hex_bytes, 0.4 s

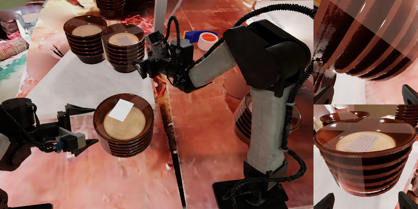R -24 436 569, -74 23 63, 65 3 76, 87. L -161 481 293, 87 26 41, 6 78 -63, 92. Camera 554, 5 78 62, 100 -7 0

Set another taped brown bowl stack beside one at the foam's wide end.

65D5AC44AACE6EE91015980080080080080080004E
